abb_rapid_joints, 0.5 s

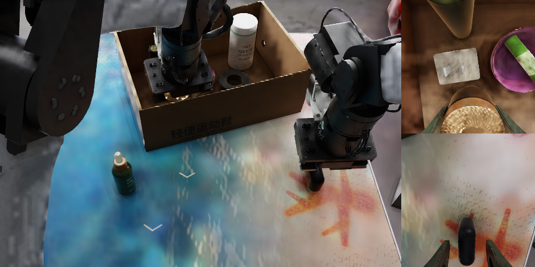R joints 15 87 50 -42 2 12, 273 -162 44, 19 1 -98, 5 -100 0, 45. L joints -26 122 93 -49 -11 -43, 421 67 39, 26 9 -96, 32 -95 -1, 54. Camera -81 21 554, 63 0 -78, 1 -100 0
T_ROB_R: MoveAbsJ [15.0,86.6,49.7,-42.3,2.2,12.0], vmax, fine, tool0;
T_ROB_R: g_MoveTo 44.8;
T_ROB_L: MoveAbsJ [-25.7,122.0,92.6,-49.1,-11.5,-43.0], vmax, fine, tool0;
T_ROB_L: g_MoveTo 54.1;

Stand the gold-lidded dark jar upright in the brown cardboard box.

T_ROB_R: MoveAbsJ [14.9,89.1,48.5,-40.4,1.7,12.0], vmax, fine, tool0;
T_ROB_R: g_MoveTo 44.6;
T_ROB_L: MoveAbsJ [-25.7,122.7,91.5,-47.7,-11.7,-43.1], vmax, fine, tool0;
T_ROB_L: g_MoveTo 39.5;
